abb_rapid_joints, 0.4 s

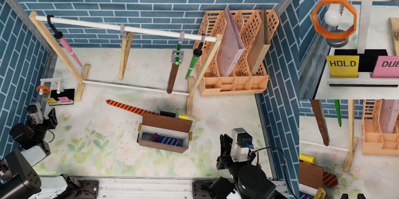R joints 42 26 54 -57 30 16, 174 -260 311, 90 13 -41, 14 -99 -1, 10. L joints 40 92 21 45 31 14, 336 471 86, 93 10 -36, 10 -99 0, 61. Camera 53 -17 922, 38 0 -92, 1 -100 0
T_ROB_R: MoveAbsJ [42.4,25.9,54.2,-57.3,29.8,16.3], vmax, fine, tool0;
T_ROB_R: g_MoveTo 9.7;
T_ROB_L: MoveAbsJ [39.7,92.0,21.4,44.9,30.6,14.1], vmax, fine, tool0;
T_ROB_L: g_MoveTo 60.7;

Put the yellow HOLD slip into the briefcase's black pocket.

T_ROB_R: g_MoveTo 9.1;
T_ROB_L: MoveAbsJ [42.0,91.3,23.7,37.7,32.8,17.2], vmax, fine, tool0;
T_ROB_L: g_MoveTo 61.6;
